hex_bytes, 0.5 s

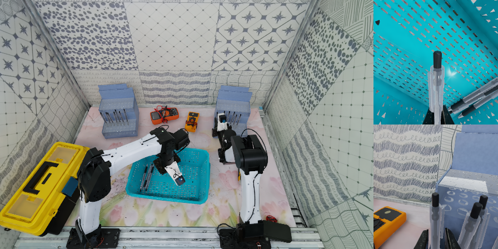R 176 785 673, -17 -2 99, 98 -8 17, 18. L -81 789 372, -2 100 -1, -81 -2 -58, 8. Camera 888, 0 78 63, 100 -1 0

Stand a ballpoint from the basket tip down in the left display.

8C58106B18196B9808CF87FE7FF7F37F87FA7FAFFF
